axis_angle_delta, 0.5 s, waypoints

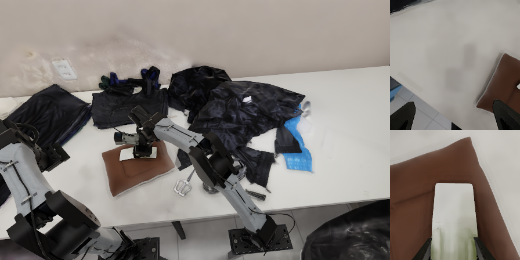R 365 212 75, 2 56 -83, 100 -1 1, 47. L 251 452 212, 24 21 -95, 66 -75 0, 89. Camera -82 -14 837, 57 -3 -82, -9 -100 -3

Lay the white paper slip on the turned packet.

right position: -0.8 0.5 -0.5; rotation: 0.27 0.50 0.83 2.9; gripper: 3.6
left position: 0.0 0.0 0.0; gripper: 9.0
